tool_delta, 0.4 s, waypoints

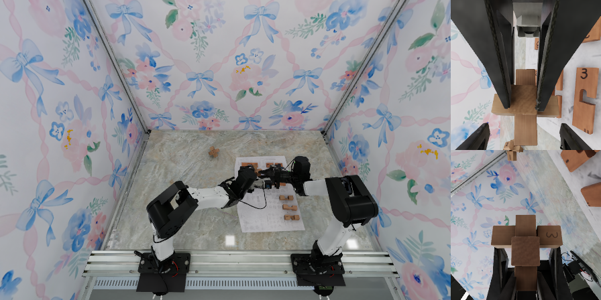R 170 757 469, -97 15 21, 1 84 -55, 18. L 125 765 478, 40 47 79, 3 85 -52, 67. Camera 879, 0 78 63, 100 -1 0

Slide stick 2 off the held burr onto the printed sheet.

R500500500500500500486 L504501500499504500501
